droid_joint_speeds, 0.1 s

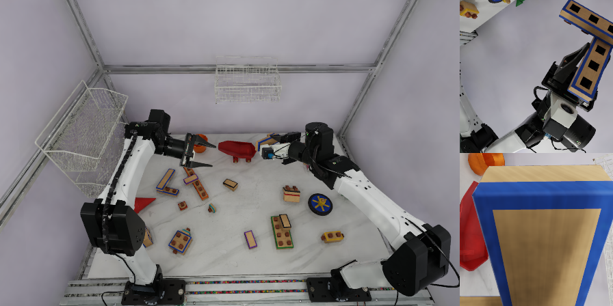R joints 22 80 72 -13 -14 -78, 403 -100 315, 74 55 -38, 47 -2 88, 31. L joints -5 99 102 -76 70 -77, 321 113 336, -1 -94 -33, 84 -19 51, 56. Camera -127 62 878, 65 -1 -76, -2 -100 0

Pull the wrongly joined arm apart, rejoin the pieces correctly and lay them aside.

[-0.19, 0.05, 0.11, -0.28, 0.08, 0.12, 1.00, 0.00, 0.01, 0.02, -0.02, 0.00, 0.01, 0.40]
